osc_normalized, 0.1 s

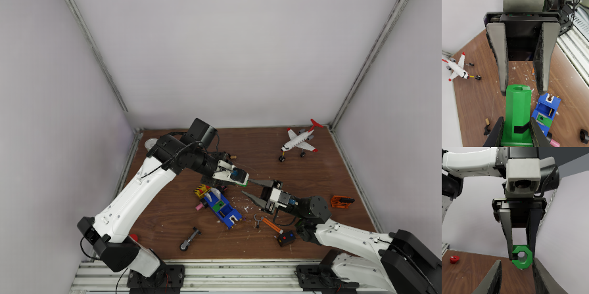R 192 -20 321, 24 90 36, 84 -38 39, 38. L 218 22 325, 4 -68 -73, -84 37 -39, 28. Camera -110 37 879, 64 3 -77, 1 -100 -4

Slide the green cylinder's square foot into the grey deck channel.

[0.003, 0.017, 0.009, 0.000, 0.000, 0.000, 0.18, 0.000, 0.000, 0.000, 0.000, 0.000, 0.000, 0.62]
